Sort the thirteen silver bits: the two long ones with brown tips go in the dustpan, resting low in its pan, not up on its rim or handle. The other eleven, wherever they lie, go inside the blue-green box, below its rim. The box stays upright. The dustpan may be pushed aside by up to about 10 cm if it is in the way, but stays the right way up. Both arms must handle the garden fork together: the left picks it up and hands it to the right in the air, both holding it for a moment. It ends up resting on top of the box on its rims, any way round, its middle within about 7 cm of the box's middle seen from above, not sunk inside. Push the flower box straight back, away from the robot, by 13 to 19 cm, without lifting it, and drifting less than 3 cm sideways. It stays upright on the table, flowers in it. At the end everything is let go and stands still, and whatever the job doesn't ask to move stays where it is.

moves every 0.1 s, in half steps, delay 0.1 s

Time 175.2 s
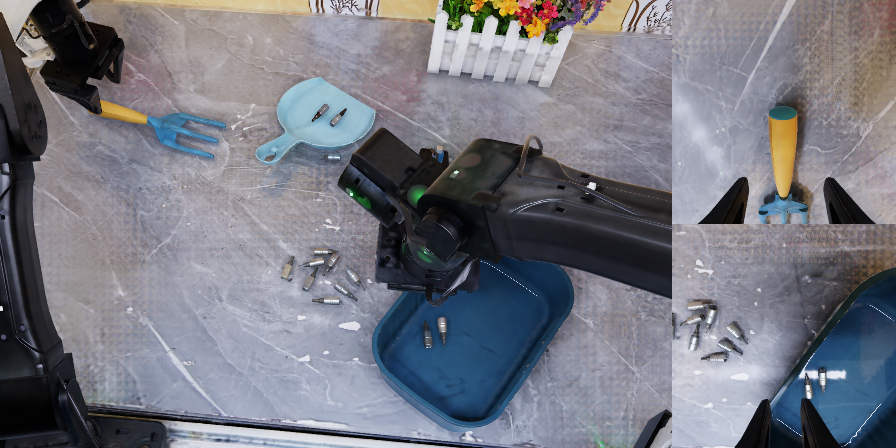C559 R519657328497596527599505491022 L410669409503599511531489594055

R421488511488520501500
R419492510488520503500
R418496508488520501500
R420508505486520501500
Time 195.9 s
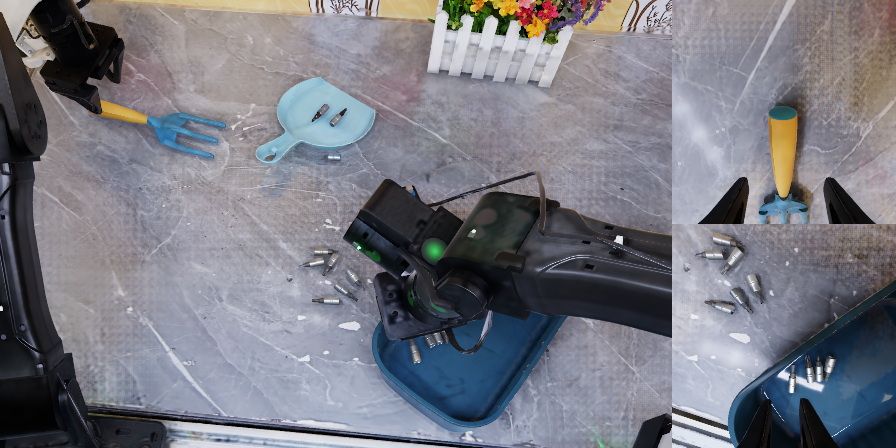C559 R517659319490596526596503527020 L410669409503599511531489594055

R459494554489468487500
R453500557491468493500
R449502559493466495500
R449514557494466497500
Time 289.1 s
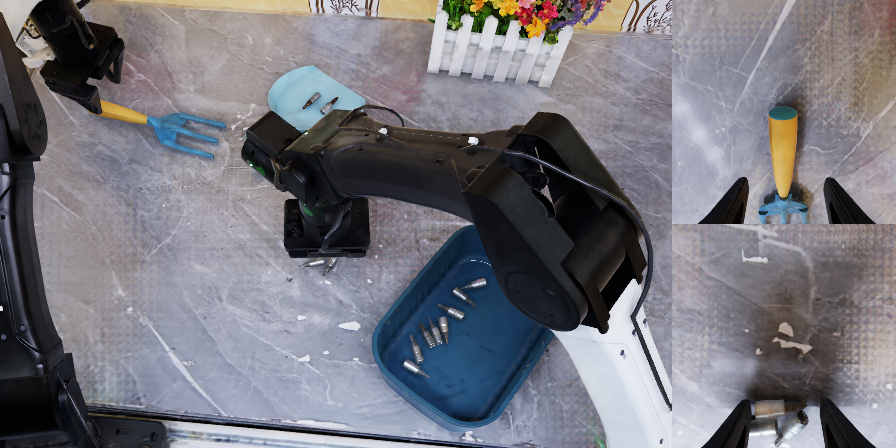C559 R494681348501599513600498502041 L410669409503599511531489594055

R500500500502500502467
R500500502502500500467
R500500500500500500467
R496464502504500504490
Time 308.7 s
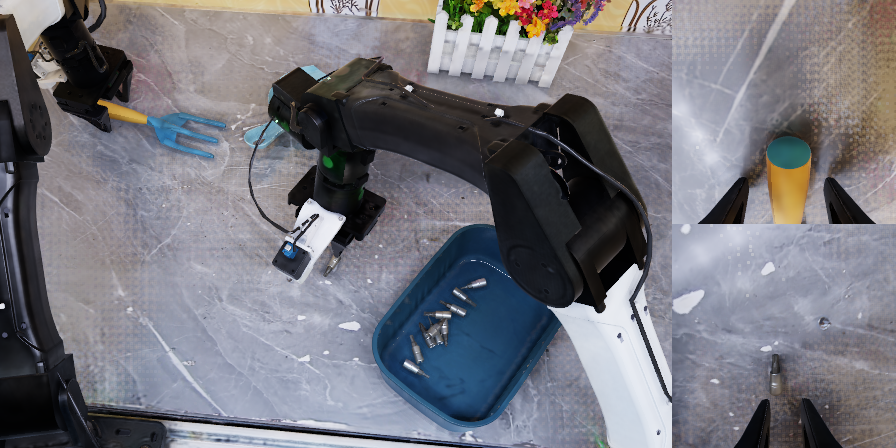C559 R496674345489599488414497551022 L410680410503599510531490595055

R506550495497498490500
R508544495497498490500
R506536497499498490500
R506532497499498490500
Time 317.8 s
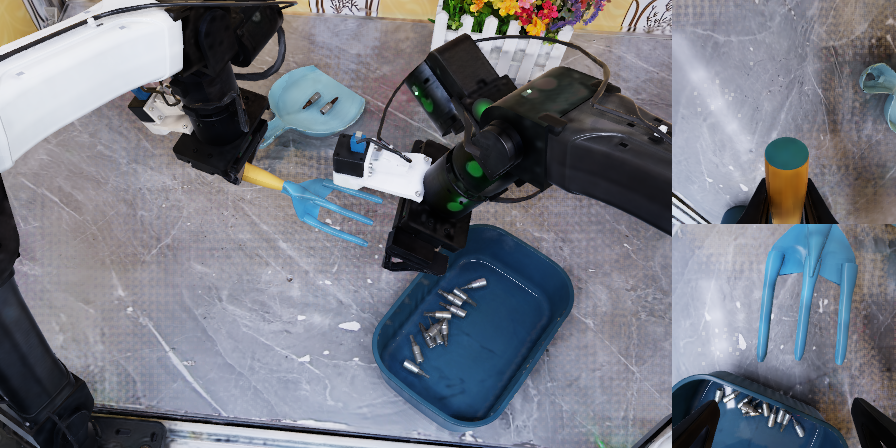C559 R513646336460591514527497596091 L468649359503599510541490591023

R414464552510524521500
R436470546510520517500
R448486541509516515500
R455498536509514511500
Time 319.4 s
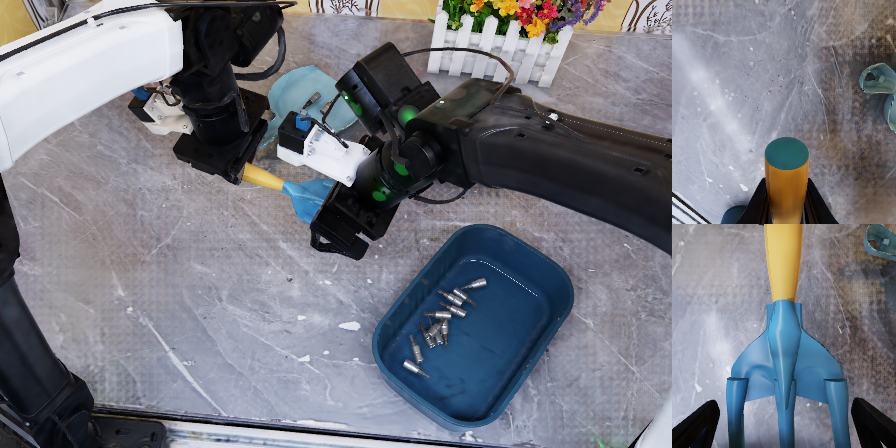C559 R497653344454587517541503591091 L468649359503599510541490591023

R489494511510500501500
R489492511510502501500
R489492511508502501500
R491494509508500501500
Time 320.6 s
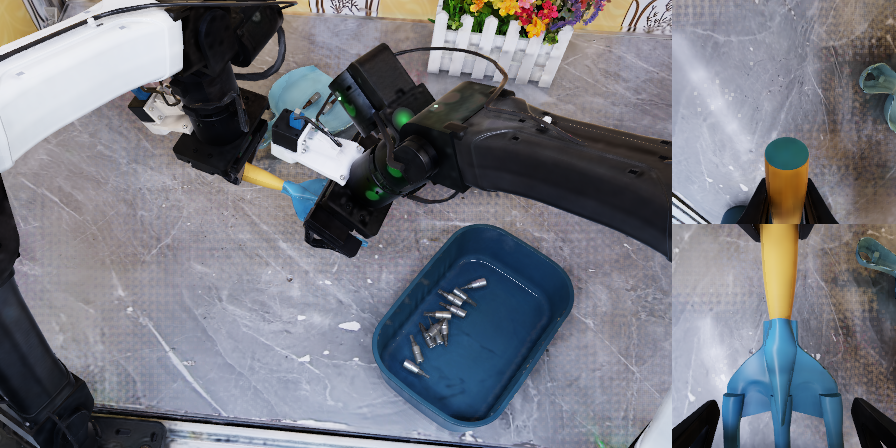C559 R495652346454586521542500591083 L468649359503599510541490591023

R500500498498500500460
R502500500500500500460
R500500500500500500460
R500500500500500500460
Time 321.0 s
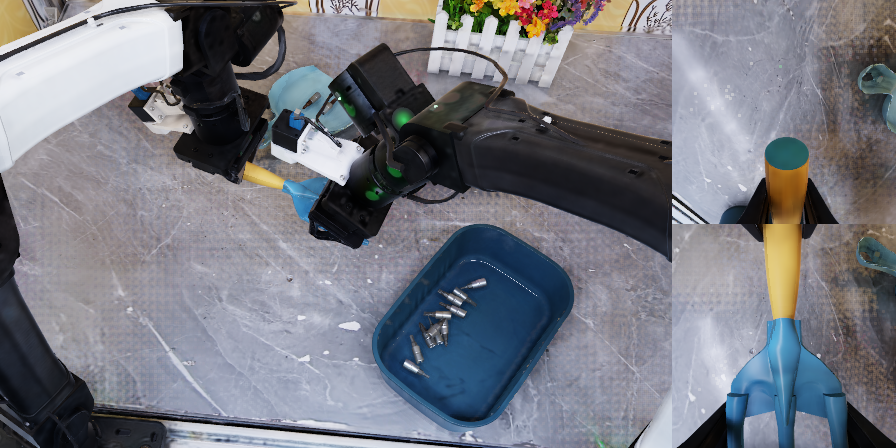C559 R495652346454586521542500591067 L468649359503599510541489591023

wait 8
L500500498500500500533
L500500498500500500533
L500500498500500500528
hold
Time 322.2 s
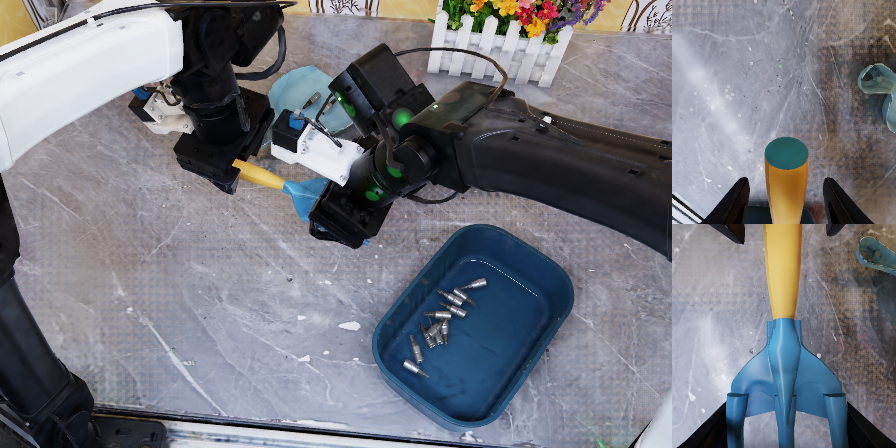C559 R495652346454586521542500591067 L468649359503599510541489591054

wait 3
L488472499
L478442498
L478442498
R515478493504500504490 L467438491
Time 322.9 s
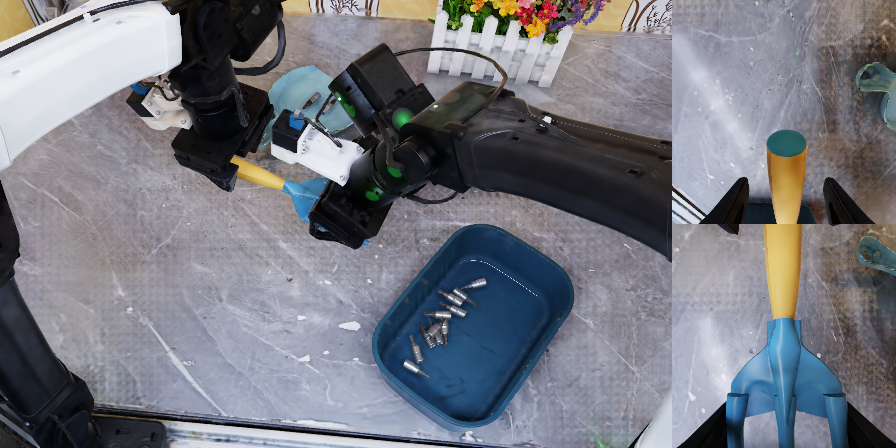C559 R495652346454586521542500591067 L468645359503599511541489590055

R529458487509500507490 L456446480
R548452475511502509490 L443456467
R554440471513504513490 L436464460
R559452470513508513490 L452478464
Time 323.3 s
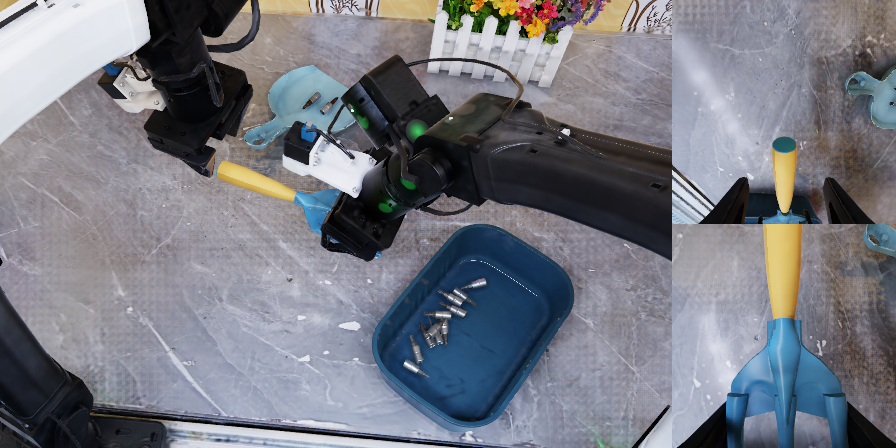C559 R500652341455587521542500591067 L462637357504599512541488590055

R561472470511510511490 L469496473
R561490468507510509490 L487508485494502501500
R561494470507512507490 L491512491494502501500
R560490472507514509490 L491510493494500501500
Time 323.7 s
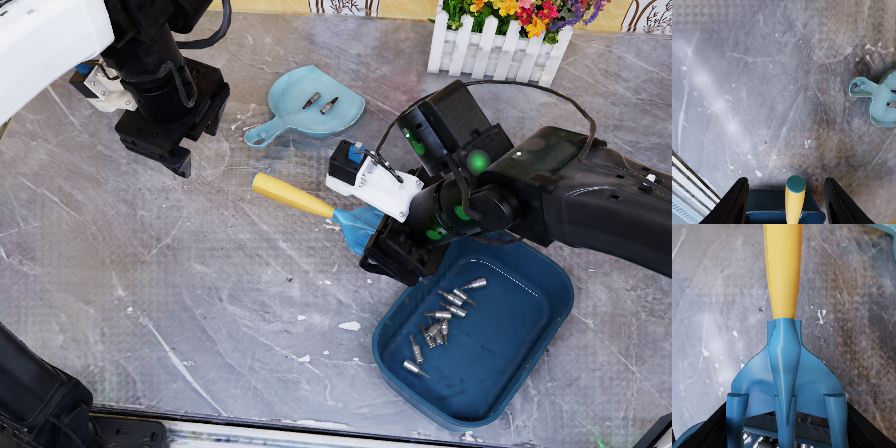C559 R511651333454586524545499589067 L458634354504599513541487590055

R558486471509514509490 L491508495
R560486472509514509490 L493506495
R559490470509514509490 L495506494
R563494470507516507490 L498502496
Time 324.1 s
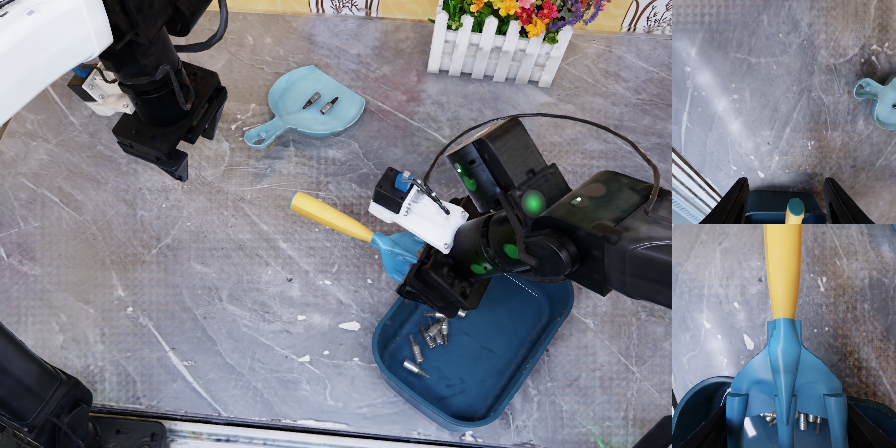C559 R521653326454585527550499587067 L457635354504599511541488590055

R563500466505514506490
R565502464504514504490
R565506462502514504490
R566510458502514502490
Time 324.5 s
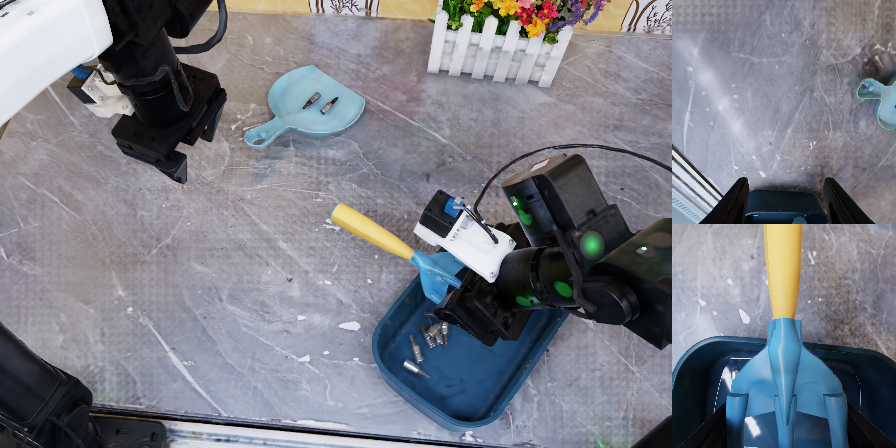C559 R531654320455583532556498583067 L457636353504599510541489590055

R566512458500512502490
R545508470500508502490
R538514472496504500490
R529518471494502501490
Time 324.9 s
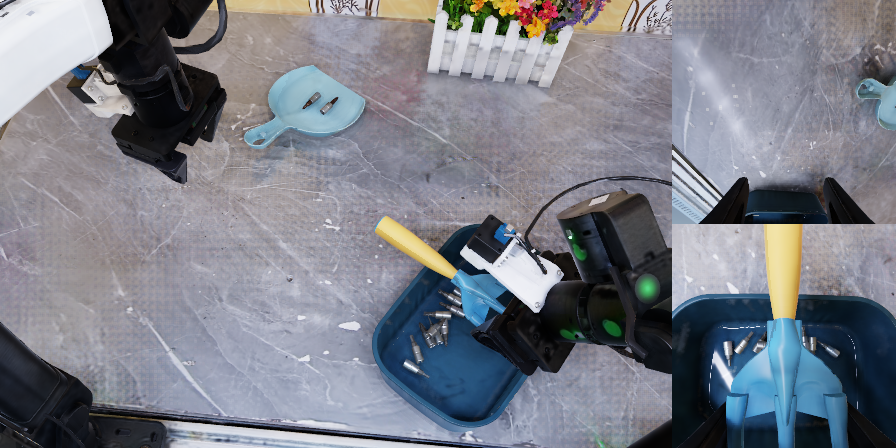C559 R541656315457583537562497578067 L457636353504599510541489590055

R531522471494502499490
R520516476
R507512485
R499514494498496502490
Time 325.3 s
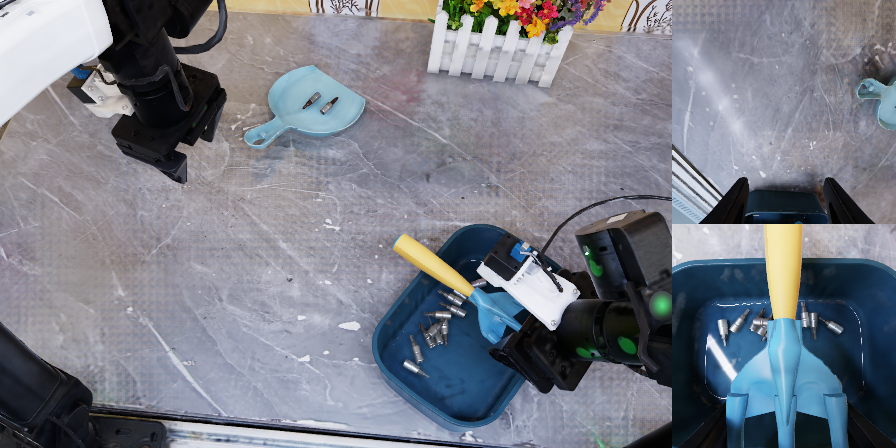C559 R545660311460585535564498577067 L457636353504599510541489590055

R498518496496498502490
R496514500
R494510505
R495508507503498506490
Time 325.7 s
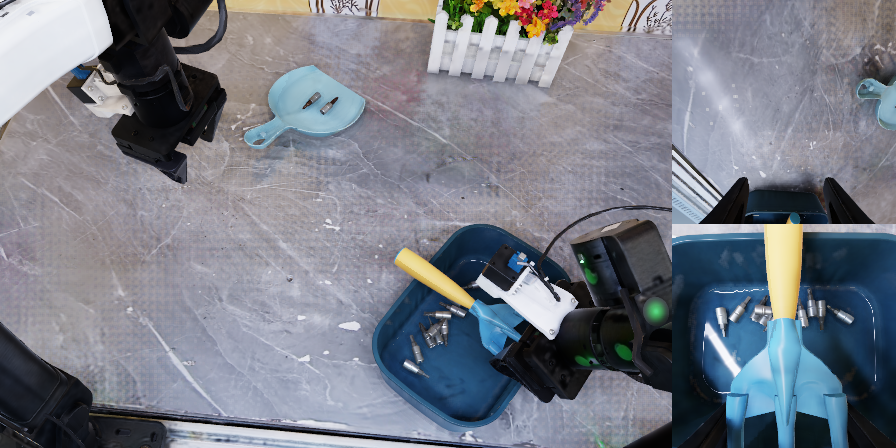C559 R546664309461587532563500577067 L457636353504599510541489590055

R493508507
R493506509503498506490
R493500507503498506490
R493494507503498506490
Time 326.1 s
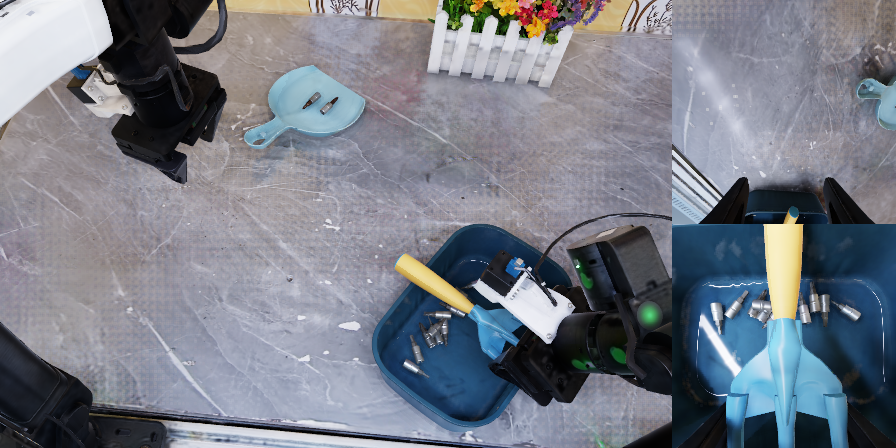C559 R546666309462587531564501577067 L457636353504599510541489590055

R494494505
R494494505
R494494505
R494494505
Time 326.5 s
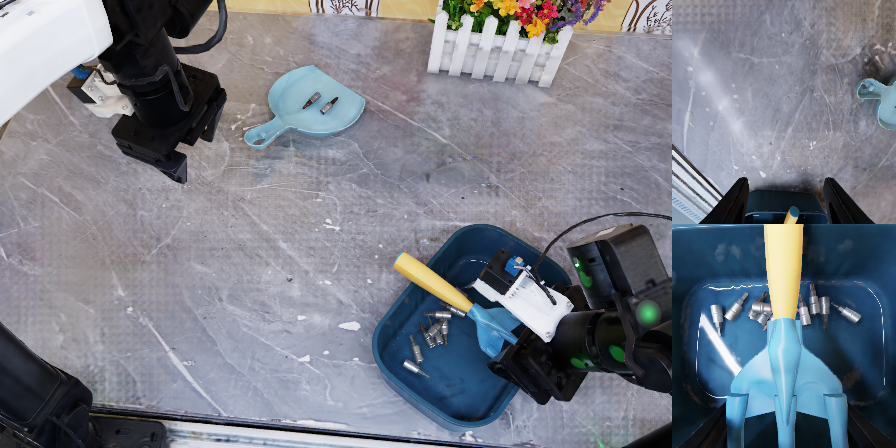C559 R546666310461587531563501577067 L457636353504599510541489590055

R496494504
R496496502
R498496502
R498496500
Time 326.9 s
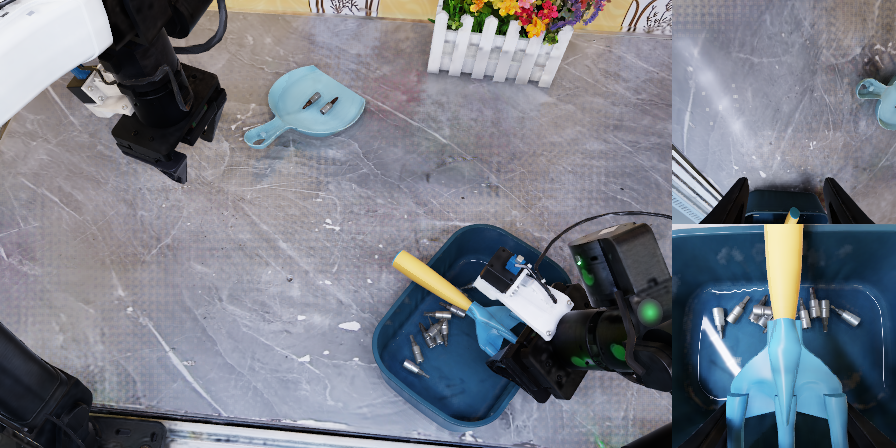C559 R546666310460586531563502578067 L457636353504599510541489590055

hold
hold
R500500500500500500526
R500500500500500500526
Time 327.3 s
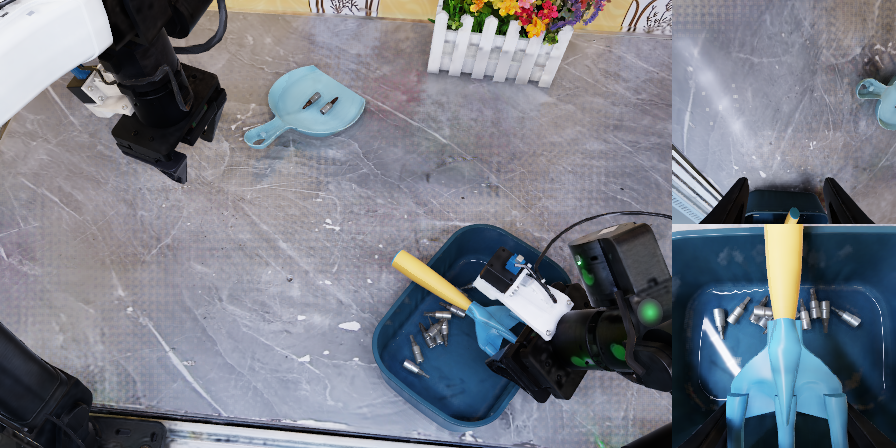C559 R546666310459586531563502578068 L457636353504599510541489590055

R500500500500500500523
hold
hold
hold
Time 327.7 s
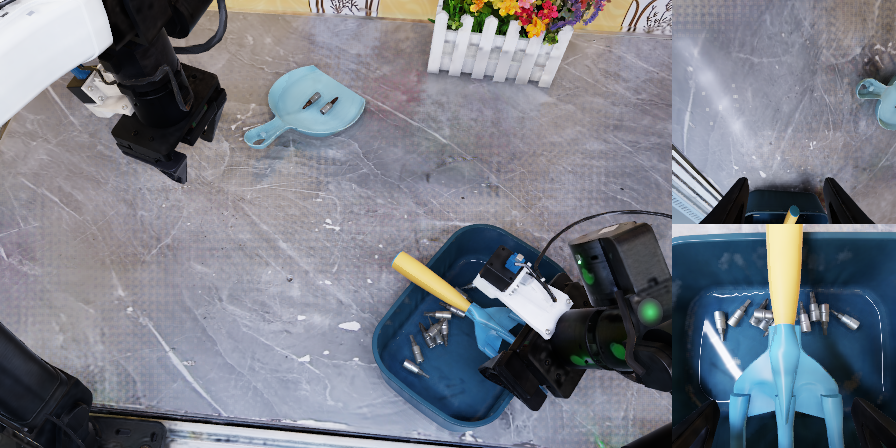C559 R545665310459585531563502578091 L457636353504599510541489590055

hold
R509468491
R517434486
R524398482
R526380477
R521426470494498497500
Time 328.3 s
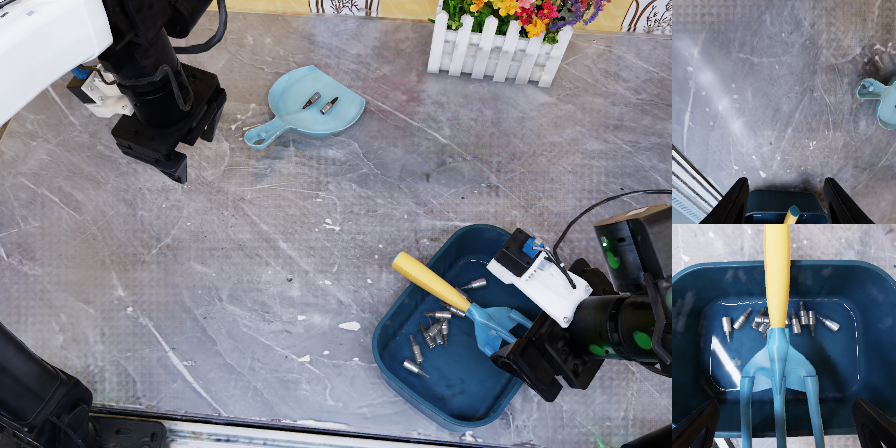C559 R547654311458584535564499577091 L457636353504599510541489590055

R513476467487496495500
R509510469486496495500
R506510479490498497500
R503506488494500499500
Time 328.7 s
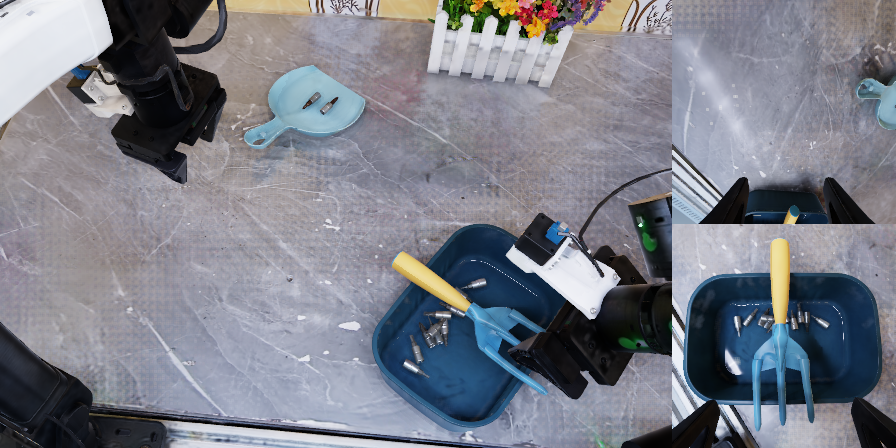C559 R549647308459585534563500578091 L457636353504599510541489590055

R501504492
R502502496
hold
hold
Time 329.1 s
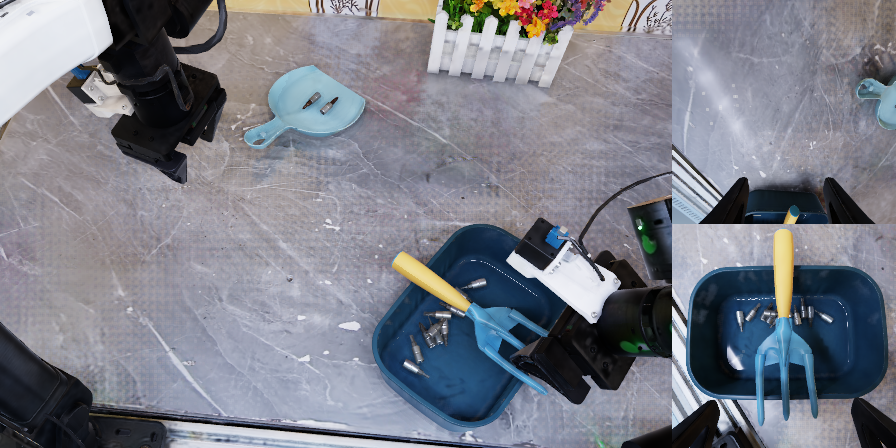C559 R549648307459586532563501578091 L457636353504599510541489590055

hold
hold
hold
hold
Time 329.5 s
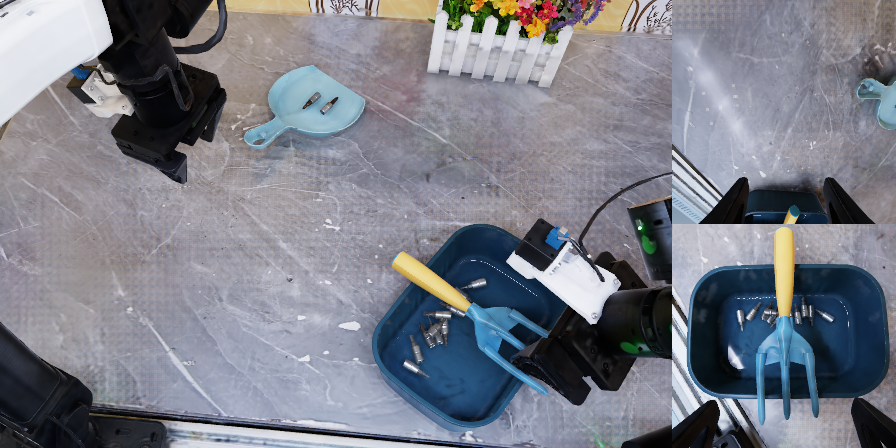C559 R549648307459586532563501578091 L457636353504599510541489590055

hold
hold
hold
hold
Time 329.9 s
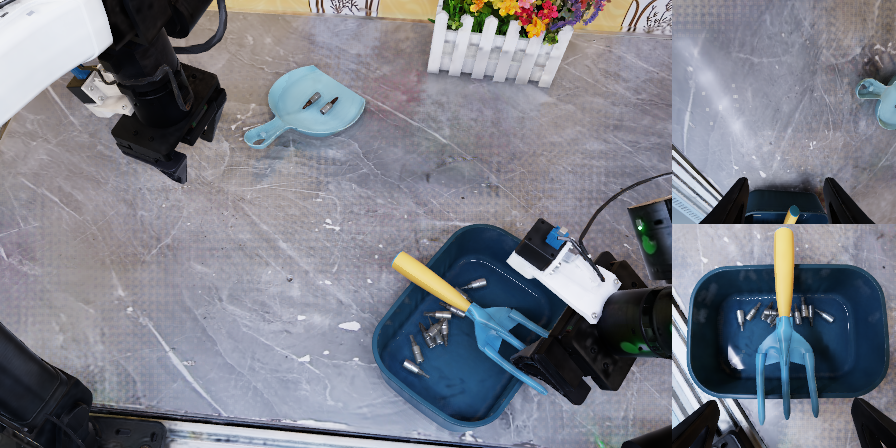C559 R550648307459586532563501578091 L457636353504599510541489590055

hold
hold
hold
hold
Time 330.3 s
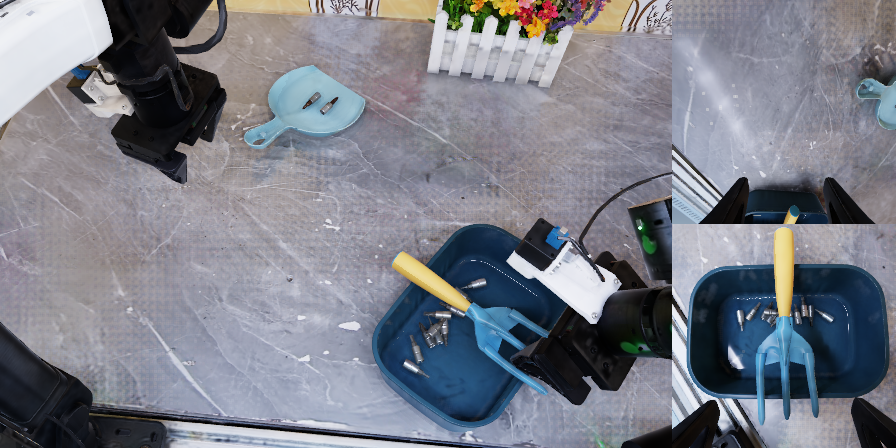C559 R550648307459586532563501578091 L457636353504599510541489590055

done
